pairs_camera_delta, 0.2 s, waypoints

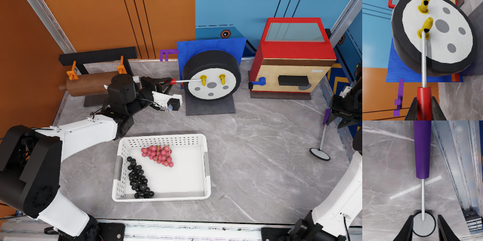R 525 10 708, 1 63 77, 87 38 -32, 34. L -41 -129 699, 68 -52 52, 5 74 67, 18. Camera 720, -6 -50 -86

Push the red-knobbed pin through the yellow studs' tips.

R: position x=+0 y=+0 z=+0 rotation rx=+0.1 ry=+0.0 rz=+0.0 grip=-1 | L: position x=-5 y=+4 z=+4 rotation rx=-0.7 ry=-0.1 rz=+0.4 grip=-18
